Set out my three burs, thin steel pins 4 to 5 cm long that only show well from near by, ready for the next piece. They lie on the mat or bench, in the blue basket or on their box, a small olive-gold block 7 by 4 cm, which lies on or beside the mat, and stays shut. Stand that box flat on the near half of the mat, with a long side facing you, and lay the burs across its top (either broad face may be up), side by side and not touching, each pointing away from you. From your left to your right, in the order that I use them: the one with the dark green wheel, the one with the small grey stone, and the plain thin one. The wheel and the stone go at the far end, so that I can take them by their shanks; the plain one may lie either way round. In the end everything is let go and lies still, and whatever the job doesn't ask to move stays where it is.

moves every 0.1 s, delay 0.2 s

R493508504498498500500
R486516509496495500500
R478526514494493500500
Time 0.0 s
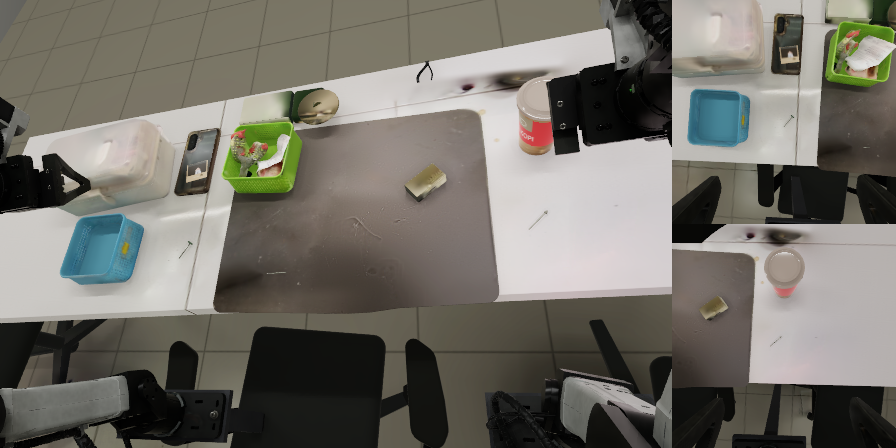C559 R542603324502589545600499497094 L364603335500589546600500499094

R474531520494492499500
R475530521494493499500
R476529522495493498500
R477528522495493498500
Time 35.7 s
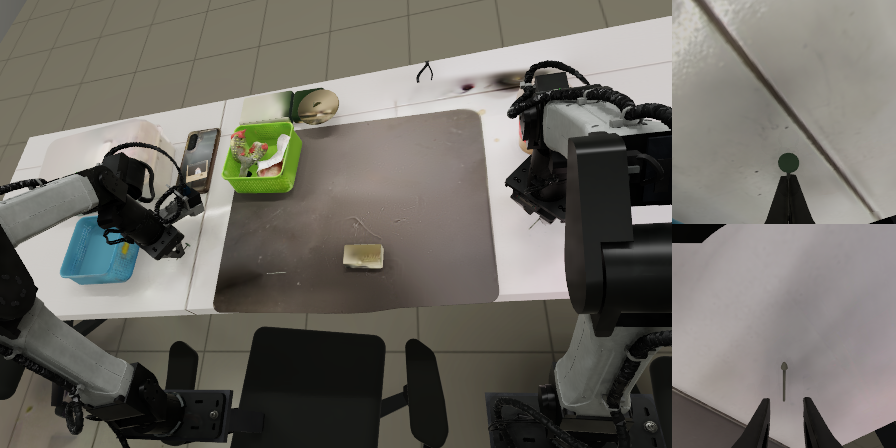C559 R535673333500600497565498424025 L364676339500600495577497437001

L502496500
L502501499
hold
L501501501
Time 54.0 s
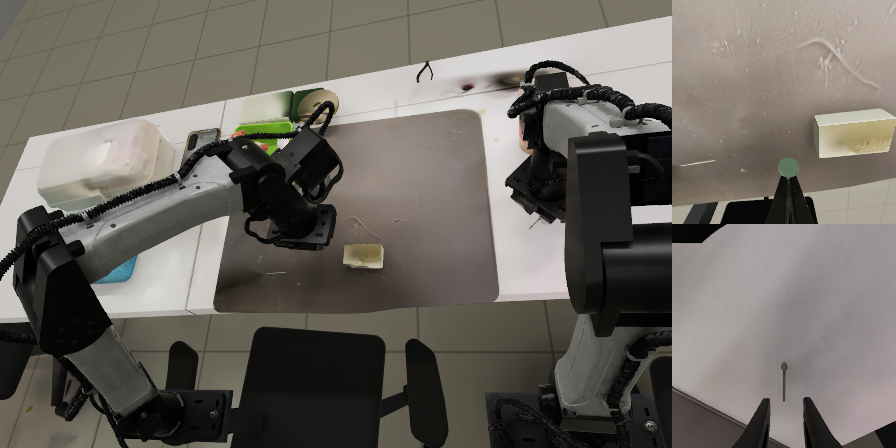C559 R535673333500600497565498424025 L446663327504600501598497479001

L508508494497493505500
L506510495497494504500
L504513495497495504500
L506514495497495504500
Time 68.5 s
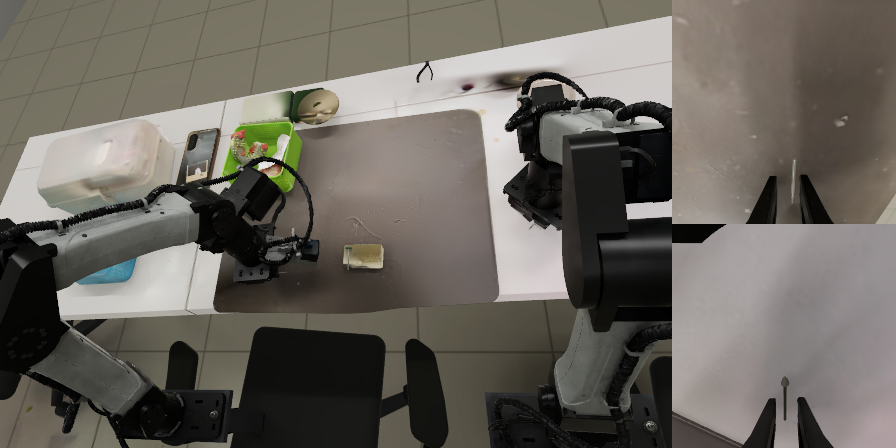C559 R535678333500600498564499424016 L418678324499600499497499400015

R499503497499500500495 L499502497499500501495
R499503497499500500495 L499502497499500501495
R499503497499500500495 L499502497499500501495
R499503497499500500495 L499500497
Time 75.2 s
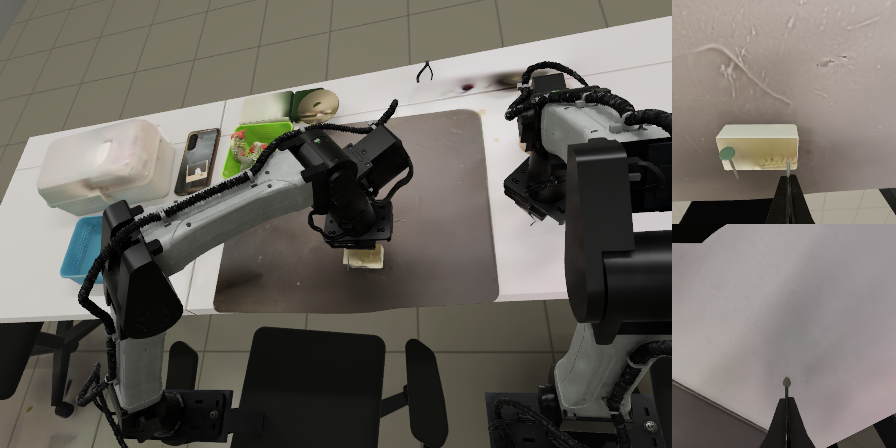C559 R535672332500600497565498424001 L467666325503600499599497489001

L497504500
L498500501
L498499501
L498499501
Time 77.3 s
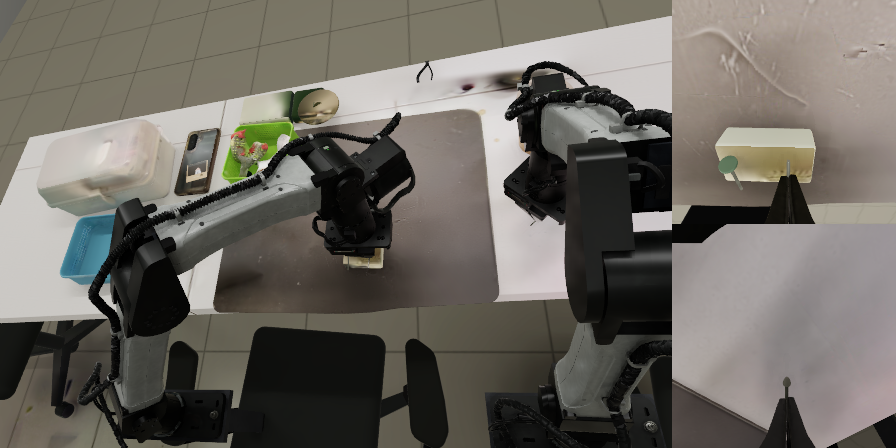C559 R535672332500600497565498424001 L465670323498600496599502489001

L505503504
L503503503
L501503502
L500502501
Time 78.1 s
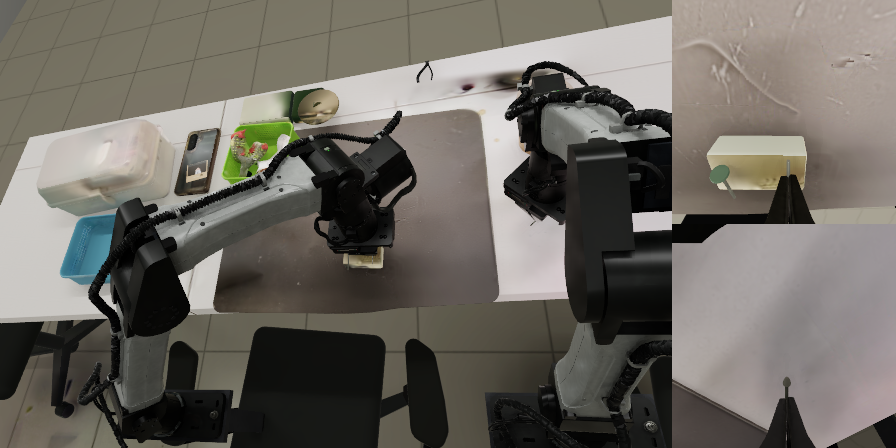C559 R535672332500600497565498424001 L466671325500600498599500489001

L499501500500500500510
L500501500500500500507
hold
hold
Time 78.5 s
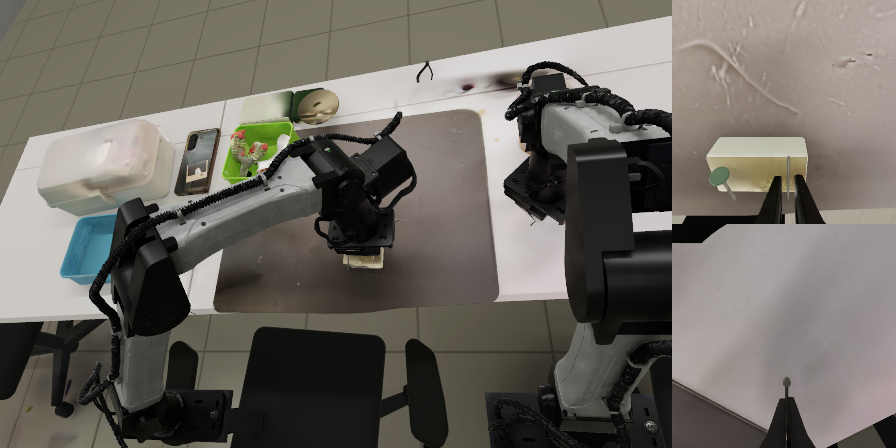C559 R535672332500600497565498424001 L466671325500600498599500488009

hold
L500497500
L500495500
L500489500
L500483500
R489499498500496500500 L493476500
R477498496500493500500 L486469501
R464497493500489500500 L472469503500499500540
R459495491500488500500 L461466505501499500540
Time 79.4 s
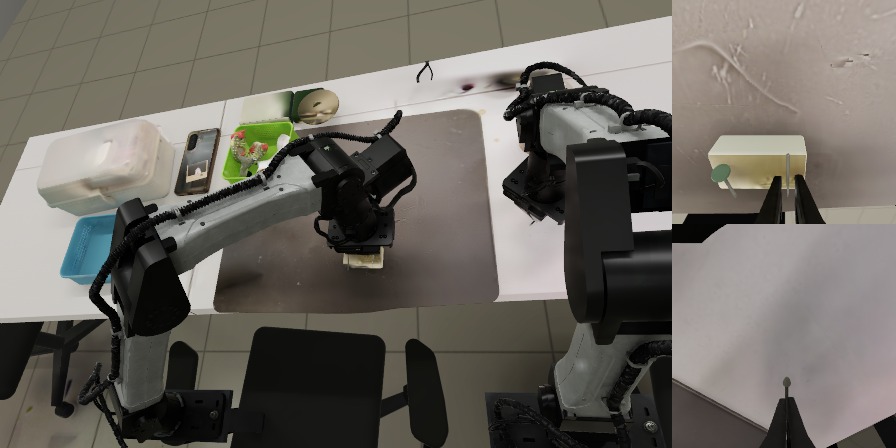C559 R533672332500600497566498425001 L466671325500600498599500488009

R461494490500490500500 L456465504501499499540
R461492489500490500500 L457465505502500498521
R461491489500491500500 L458469504502502497511
R460490489500490500500 L457472503502502497500
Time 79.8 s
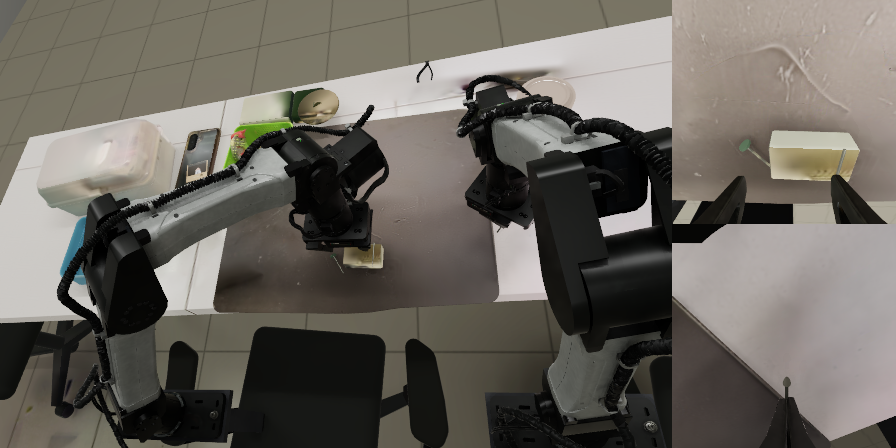C559 R519672331501600497577497436001 L455667327497600496599502490063

R459489489500490501500 L458474505503502497500
R459487491500490501500 L461473507504502496500
R459487493500490501500 L462474508505502495500
R458488492500490500500 L462474508505503495500
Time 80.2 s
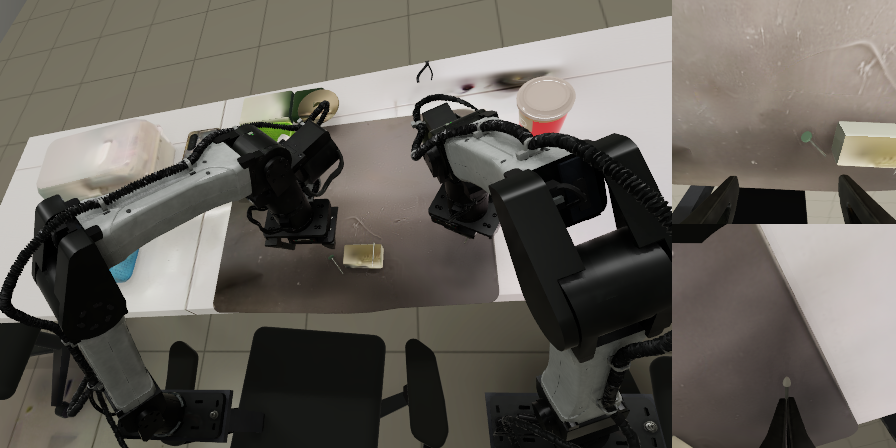C559 R505672329501600498585498448001 L439664328496600494600504491069

R459491490498490499500 L461475508505503496500
R460493489497490499500 L461475508505503496500
R460493490497490499500 L461477507504503496500
R461492489498489499500 L460477506504503497500
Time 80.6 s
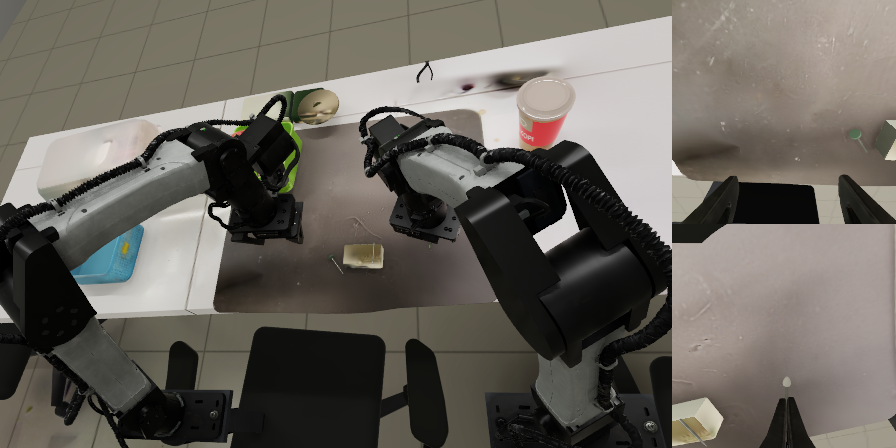C559 R490669328501600500592499461001 L426660331497600494600502491069

R460492489498489499500 L460477505504503497500
R463492489497489499500 L461478503504503497500
R467493490497491498500 L465479502503503498500
R474494491497492498500 L470480500503503498500
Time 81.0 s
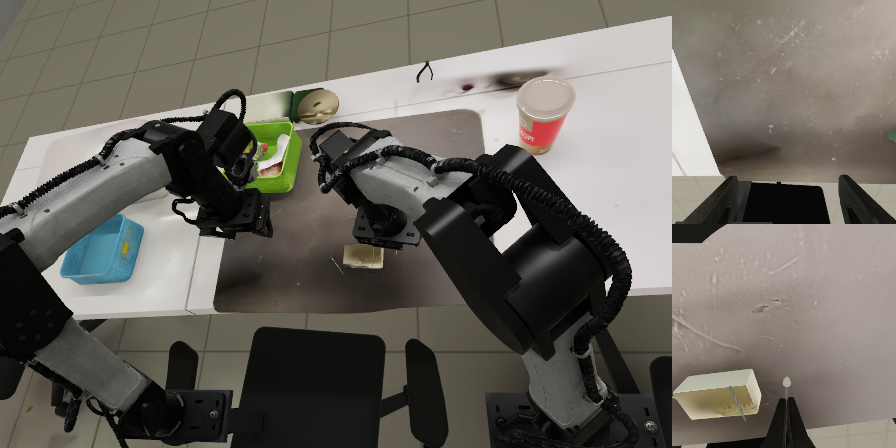C559 R475668326500600500597500475001 L413658335499600495600501492069

R480494491497494498500 L476482498502504499500
R486495492497495498500 L481483495502503499500
R491497493497496498500 L484483494502503499500
R494499494498497498500 L486483493
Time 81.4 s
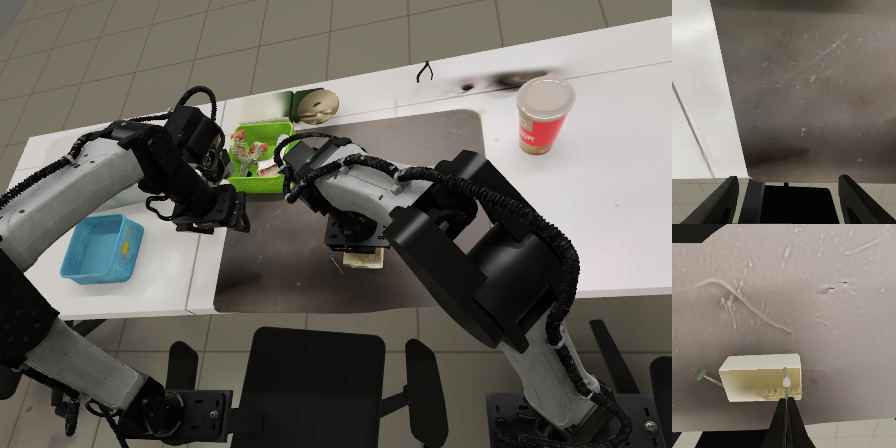C559 R465667325500600500599500484001 L403656338500600497600500491069

R496500494498498498500 L488483493
R495500495498498499500 L489483493
R494500496498498499500 L489484492
R494500497498498499500 L488484492
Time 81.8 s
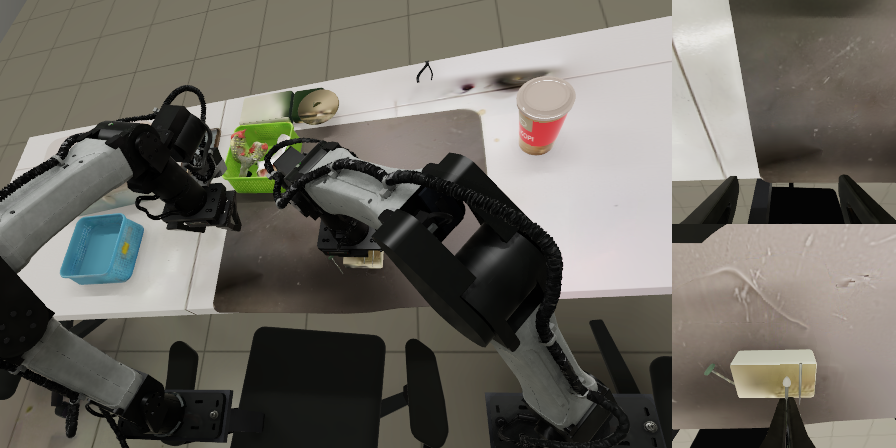C559 R463668324501600500599499487001 L399655339500600497599500489069

R494500497498498499500 L489484492
R496499497 L492484491
R498497497 L496484491
R499496498 L498485490
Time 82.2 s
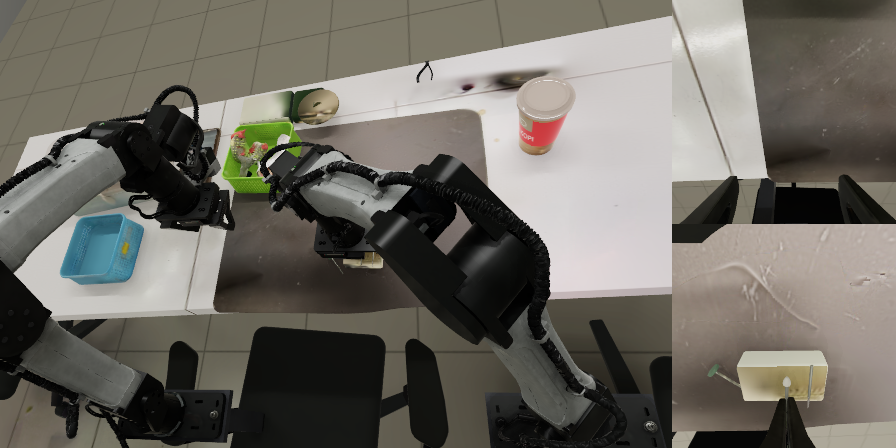C559 R461669324502600499599498488001 L396655339500600497599500489069

R500496498 L498485491
R500497497 L498485491
R501497497 L498485491
R501497497 L499487492
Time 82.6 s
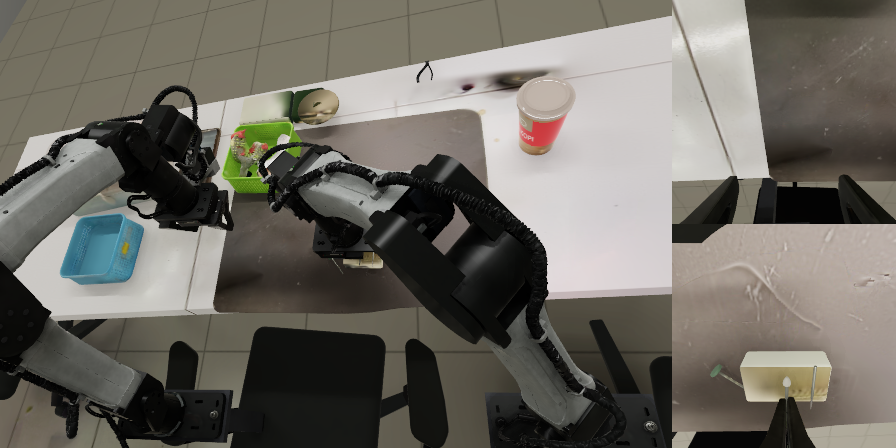C559 R461669324501600499599498488001 L396655339500600497599500488069

R501498498 L499492494
R501500498 L500498497
L500502499
L501502500
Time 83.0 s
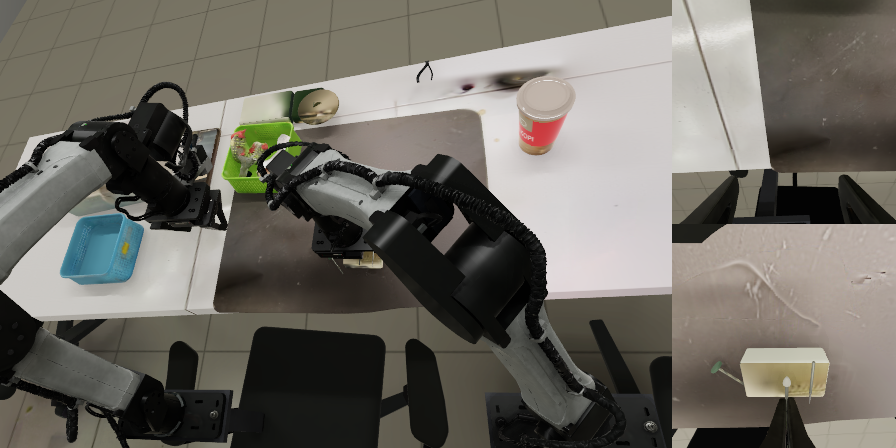C559 R461668324502600498599498488001 L396651337500600499599499488069

L501502501
L501502501
L501502501
L501502501
L501502501
L501502501
L501502501
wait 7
R499503501501498500500
R499506501
R499507501
R499509501
R499510501
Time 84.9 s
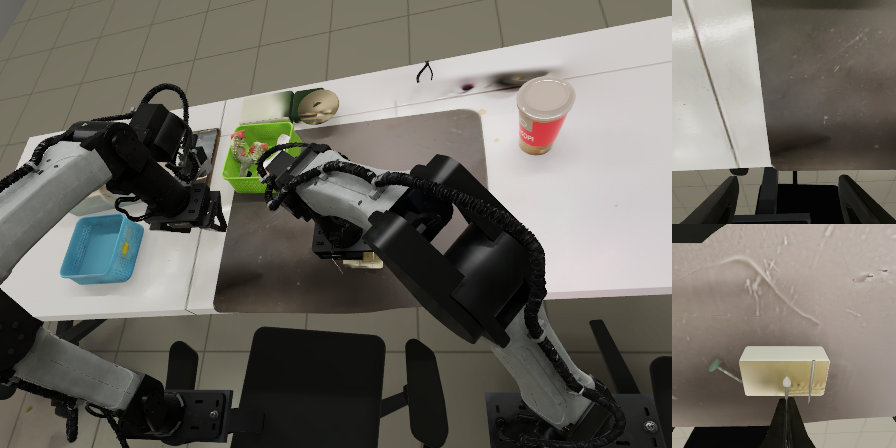C559 R461668323503600498599497490001 L395651337500600498599500488069

R498510502
R498508502
R498506502
R498505502
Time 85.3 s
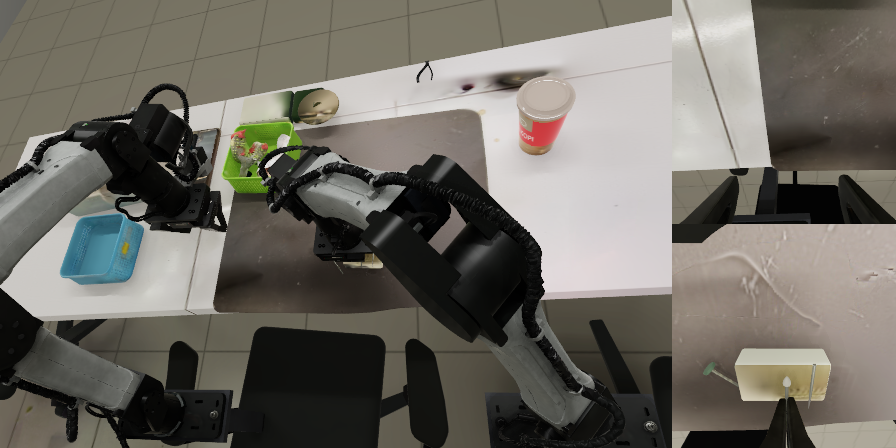C559 R461670323503600497599497490001 L395651337500600498599500488069

R498504502
R498504502
R498504501
R499502501
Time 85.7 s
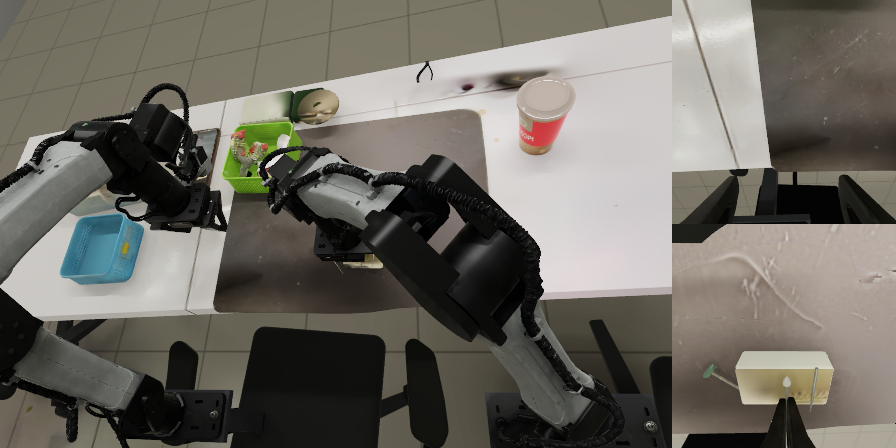C559 R461671323503600498599497490001 L395651337500600499599500488069

hold
hold
hold
hold
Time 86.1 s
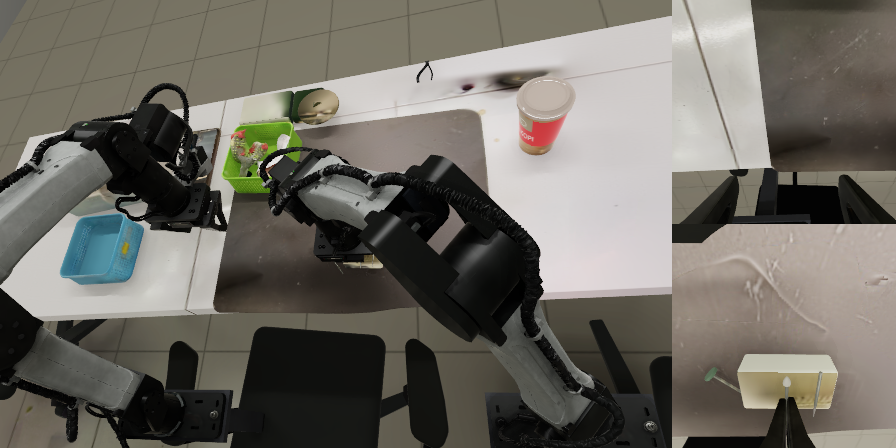C559 R460671323502600498600498491001 L395651337500600499599500488069

hold
R501500500499499500514
R501500500499499500509
hold
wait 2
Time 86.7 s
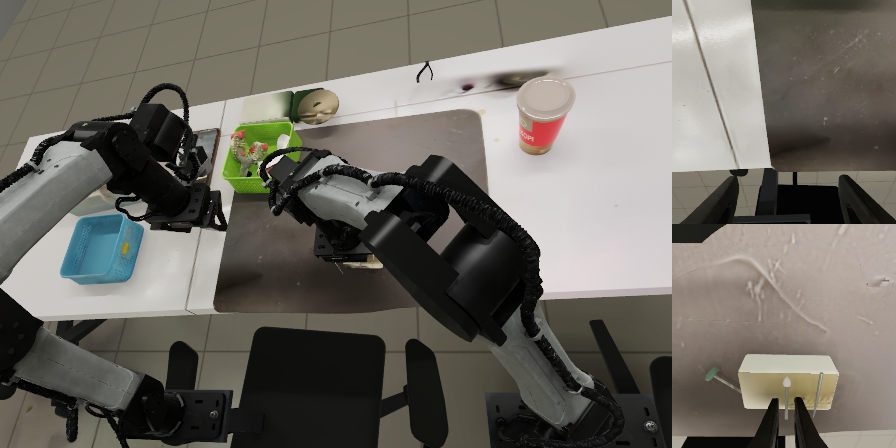C559 R460671323502600498600498491011 L395651337500600499599500488069

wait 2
R501498500
R501495500
R501489500
R501483500
R494483500500493497500
R487485500501486495500
R483489499501480492500
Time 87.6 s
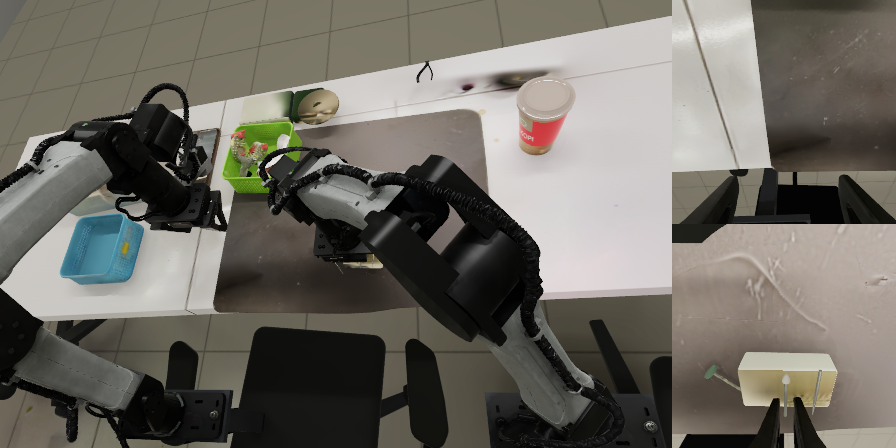C559 R460670323502600498600497492011 L395651337500600499599500488069

R483493495501476489500
R487495495502474487500
R491495498504473487500
R499494500504481489500
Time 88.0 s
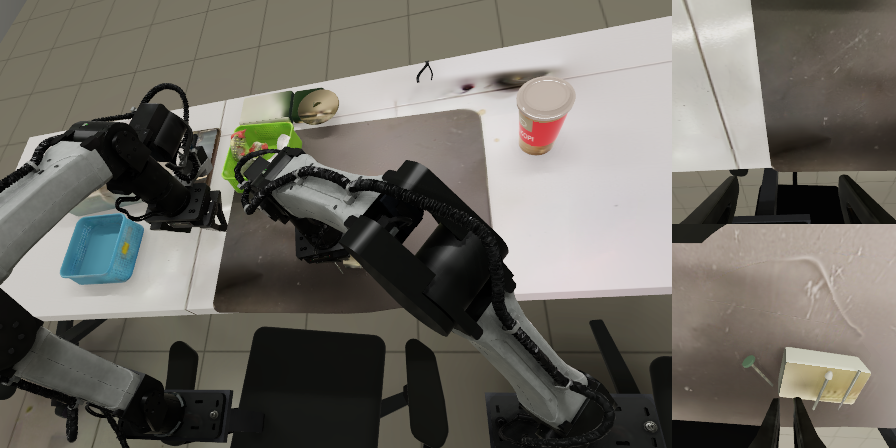C559 R452669324506600498599495511011 L395651337500600499599500488069

R500496501504482489500
R500496503505483490500
R498498503505483491500
R500496502505487492500
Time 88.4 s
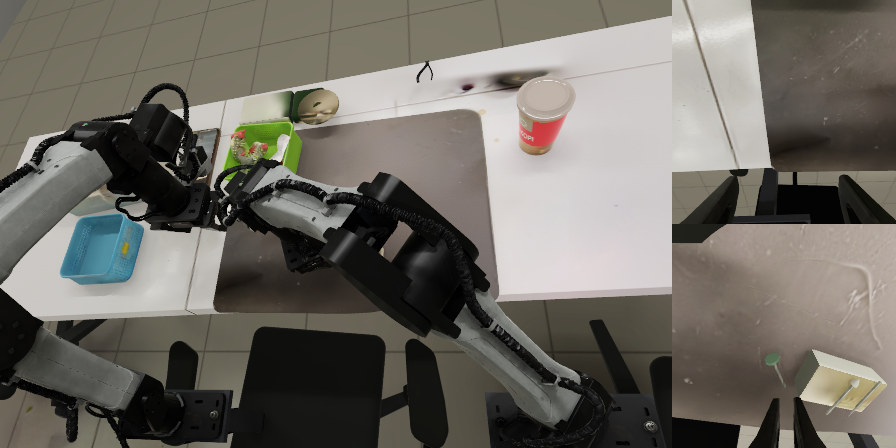C559 R449670323513599501594487530011 L395651337500600499599500488069

R501496502505489493500
R500496504505489494500
R499497504506488494500
R497499504506487493500
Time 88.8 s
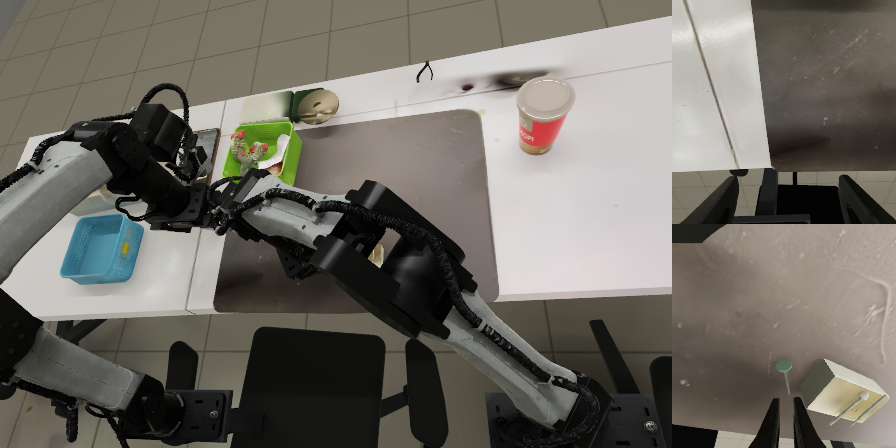C559 R447672323517598504589483542011 L395651337500600499599500488069

R497498504506490495500
R498495505505493496500
R500493506505496497500
R500492507505498498500
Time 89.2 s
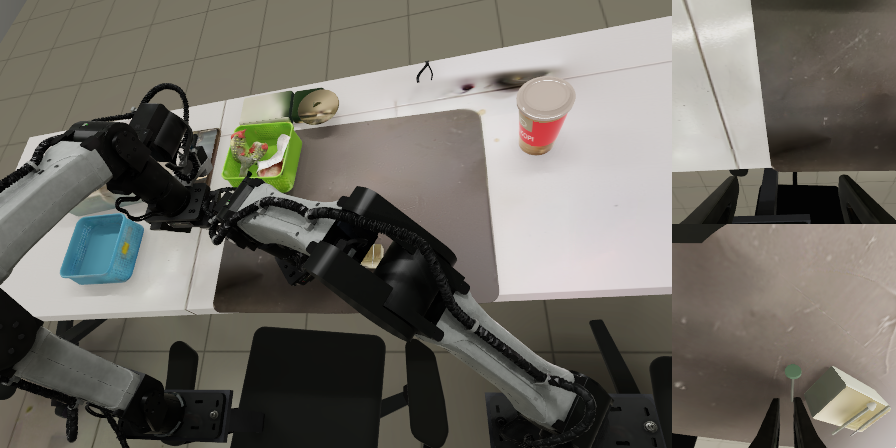C559 R446674322521598507583479551011 L395651337500600499599500488069

R500492506505498498500
R500492506505499498500
R500493504504499498500
R501495502
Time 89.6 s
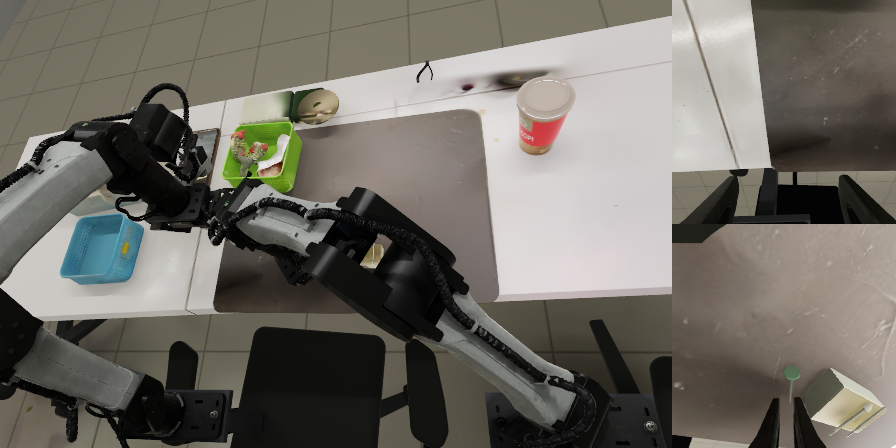C559 R446673323521597509582477552011 L395651337500600499599500488069

R502498499
R503500499
R502500499
hold
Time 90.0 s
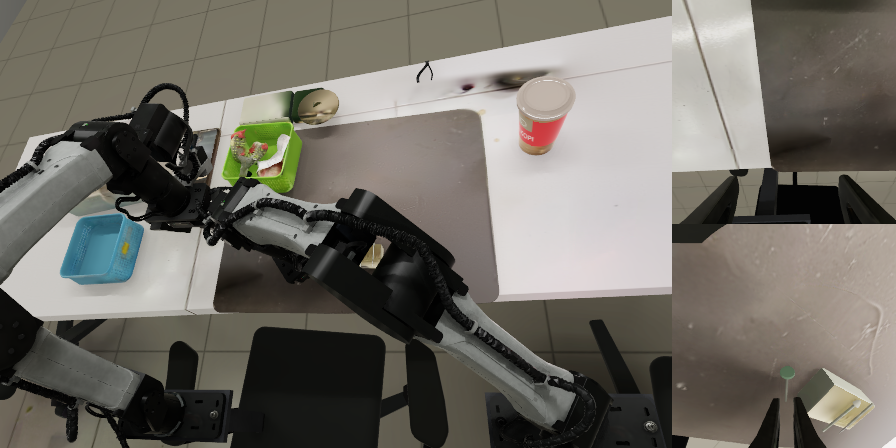C559 R446672324522597512581475552011 L395651337500600499599500488069

hold
hold
hold
R500503500
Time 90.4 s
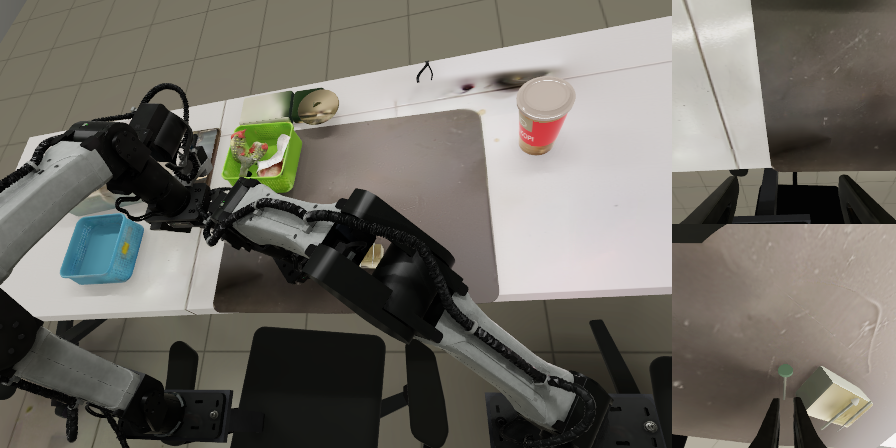C559 R447672324523597512581474552011 L395651337500600499599500488069

R501506501
R502509502500499501500
R502511501
R502514501
R499511503
R498508504
R498507504
R498507504
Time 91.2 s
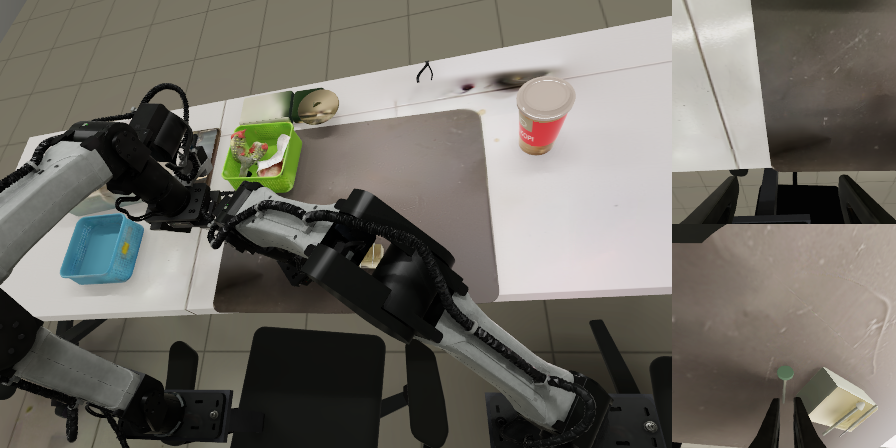C559 R448674323524596511581473553011 L395651337500600499599500488069

R499506503
R499506503
R499505503
R498502503
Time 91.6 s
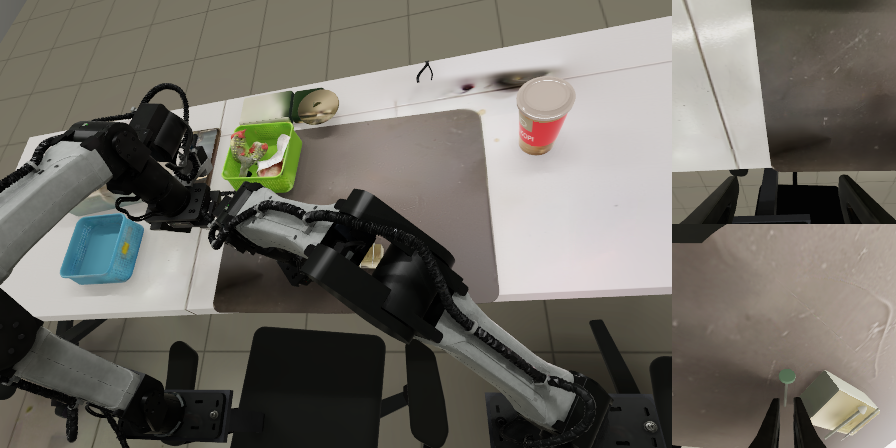C559 R447674323524596512581474553011 L395651337500600499599500488069

R498500502
hold
hold
hold
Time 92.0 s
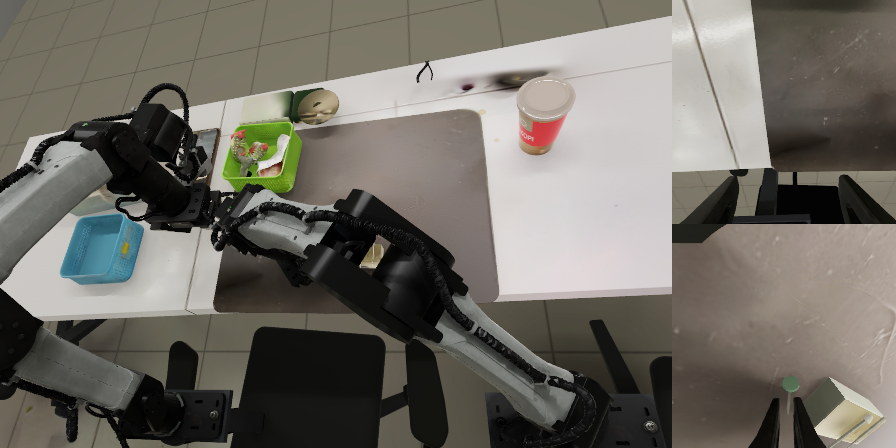C559 R447675324522597513581474553011 L395651337500600499599500488069

hold
R502500500
R503500501
R503502501
R501502502
R500502502
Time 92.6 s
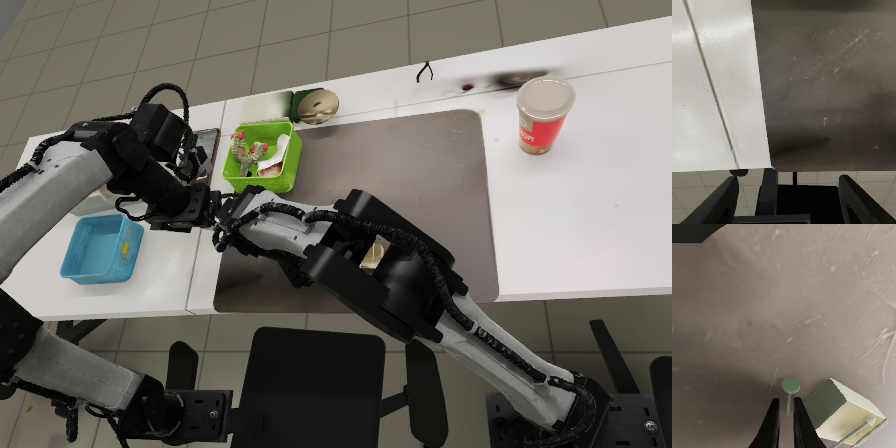C559 R447676323523597512580474554011 L395651337500600499599500488069

R500503502
R500503502
R500503502
R500503502
R500503502
R500503502
R500503502
R500503502
R500503502
R500503502
R500504502
R500504502500501501495
R500504502500501501495
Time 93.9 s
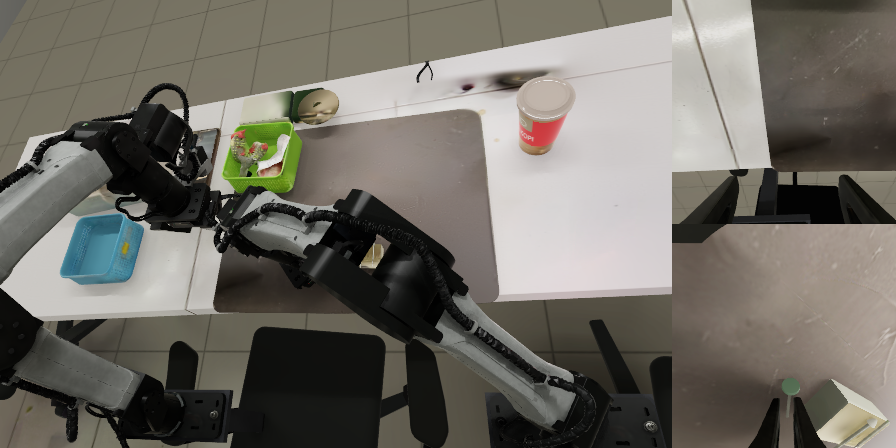C559 R447677323523597512580474554011 L395651337500600499599500488069

R501503502500501500495
R502503503
R502502503
R502502503
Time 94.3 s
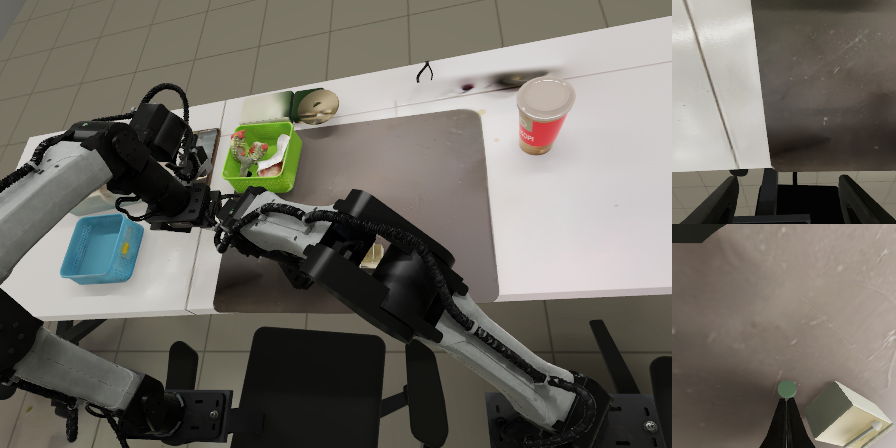C559 R447677323522597512581475554001 L395651337500600499599500488069

R502502502
R502499502
R502495502
R502485502
R502475502
R502475502
R500477500
R500481496
R499483495
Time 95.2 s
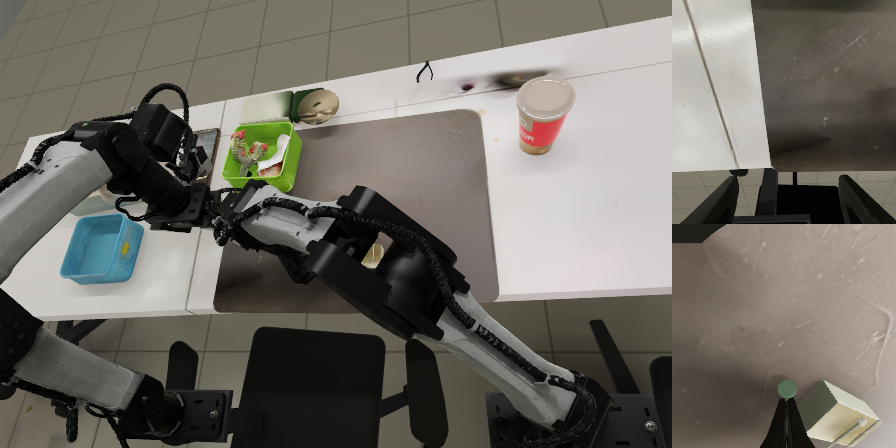C559 R447675325522597512581475552001 L395651337500600499599500488069

R499483495
R498483496
R498485496
R500488497
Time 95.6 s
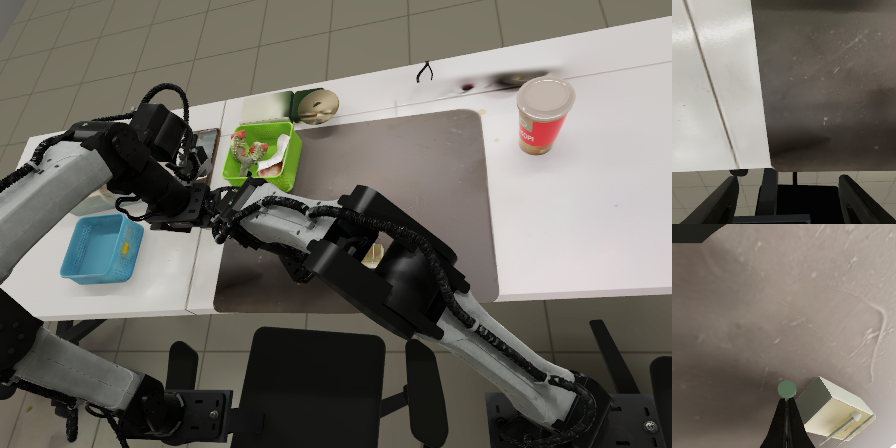C559 R448674325523597511581475552001 L395651337500600499599500488069

R500492497
R499494498
R497494499
R497494500
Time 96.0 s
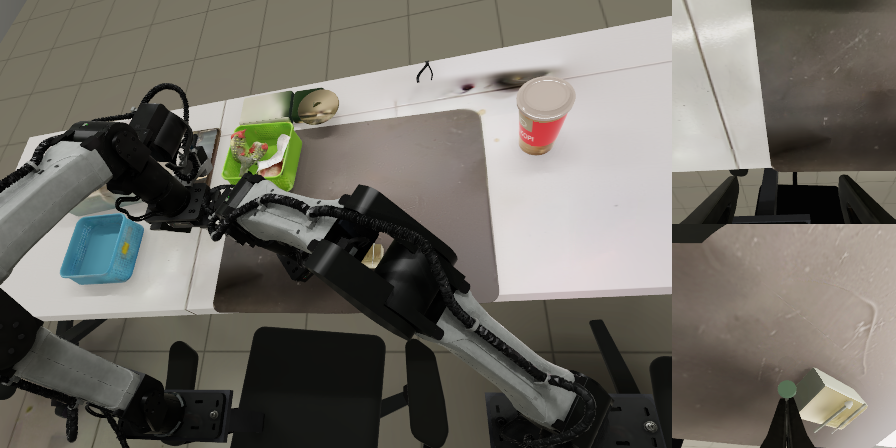C559 R448672325524596510581474553001 L395651337500600499599500488069

R496495500
R497495500
R497496500
R498498500
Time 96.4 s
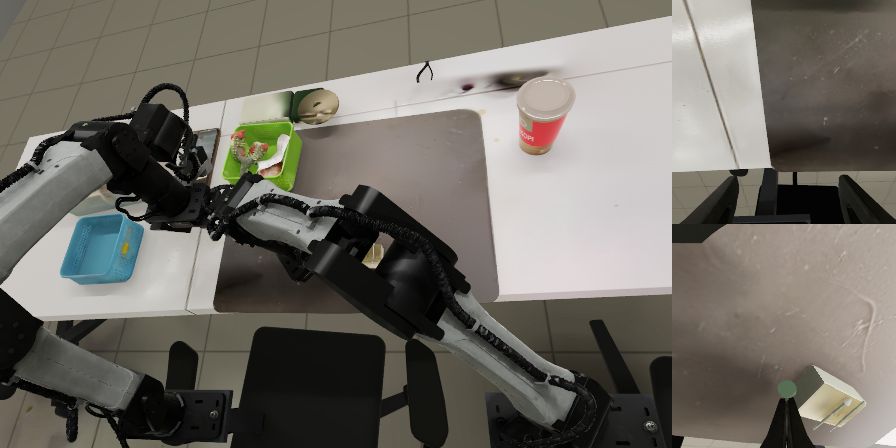C559 R448672324524596511581474553001 L395651337500600499599500488069

hold
hold
hold
hold
